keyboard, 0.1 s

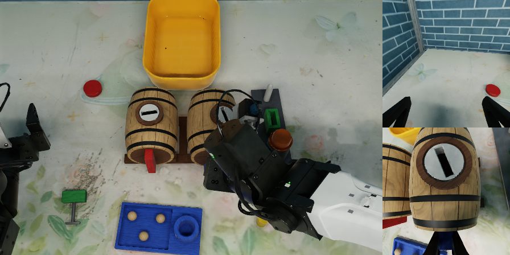R 48 643 270, -28 78 56, 94 35 -1, 14. L -330 608 343, -21 17 96, 98 2 21, 92. Camera 730, 0 89 46, 100 0 0

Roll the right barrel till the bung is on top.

R> a9 r3 w1 l5 x14
